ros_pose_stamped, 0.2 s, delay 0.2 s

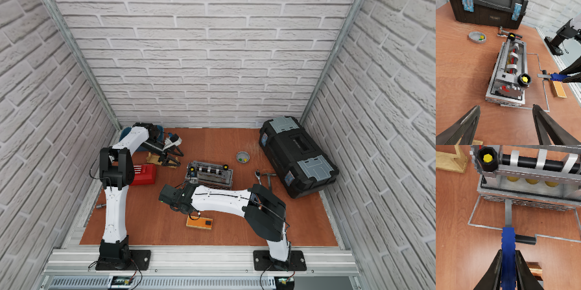R 225 37 103, 53 -2 -85, -4 -100 0, 19. L 413 124 122, -20 -84 -50, -96 8 26, 69. Camera -123 -59 886, 64 0 -77, 0 -100 1
right_pose: {position: {x: 0.2248, y: 0.0374, z: 0.1025}, orientation: {x: 0.961, y: -0.021, z: 0.277, w: 0.007}}
right_gripper: {position: 0.0191}
left_pose: {position: {x: 0.4127, y: 0.1235, z: 0.1220}, orientation: {x: 0.633, y: -0.591, z: 0.245, w: 0.435}}
left_gripper: {position: 0.0686}

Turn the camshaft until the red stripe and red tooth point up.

right_pose: {position: {x: 0.2246, y: 0.0388, z: 0.1023}, orientation: {x: 0.961, y: -0.020, z: 0.276, w: 0.004}}
right_gripper: {position: 0.0000}
left_pose: {position: {x: 0.4012, y: 0.1192, z: 0.1087}, orientation: {x: 0.638, y: -0.557, z: 0.219, w: 0.484}}
left_gripper: {position: 0.0689}
